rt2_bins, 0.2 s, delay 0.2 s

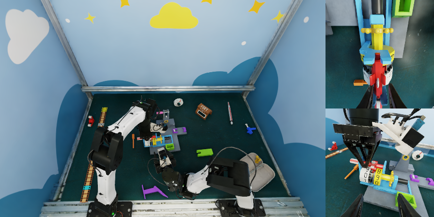R 245 71 103, 93 32 -15, 34 -94 9, 55. L 336 145 101, -2 -2 -100, -99 -13 2, 23. Camera -112 78 906, 63 -3 -78, -2 -100 2

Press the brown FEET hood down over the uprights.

0 142 111 127 121 135 134 99 134 124 137 122 122 129 190
